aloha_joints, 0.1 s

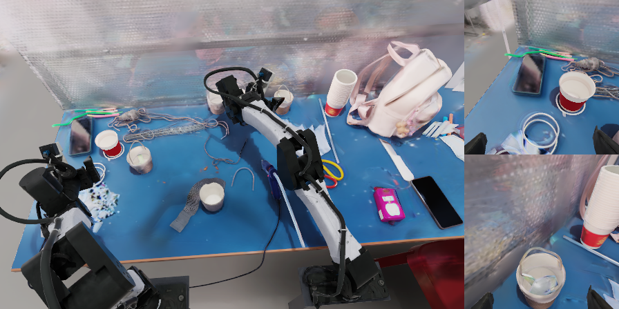R joints 27 157 143 -42 74 52, 595 -140 122, 58 -78 -25, -80 -60 4, 75. L joints 40 78 32 21 23 9, 339 461 153, 90 25 -37, 27 -96 1, 88. Camera -95 36 828, 54 -2 -84, -7 -100 -1
[0.698, 1.354, 0.563, 0.373, 0.407, 0.161, 0.96, 0.470, 2.733, 2.495, -0.736, 1.283, 0.910, 0.82]

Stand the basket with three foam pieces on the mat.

[0.698, 1.354, 0.563, 0.373, 0.407, 0.161, 0.95, 0.464, 2.733, 2.492, -0.725, 1.277, 0.910, 0.83]
